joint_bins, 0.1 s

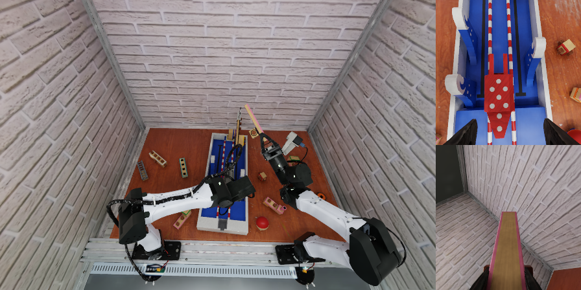R joints 24 69 36 60 -3 57, 333 -118 393, 76 48 44, 60 -28 -75, 31. L joints -68 91 77 -52 -32 -56, 219 3 181, 60 -10 -79, -11 -99 5, 69. Camera -118 50 890, 63 1 -78, 2 -100 1

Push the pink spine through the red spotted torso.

127 128 128 128 127 128 0 128 129 128 129 128 128 196
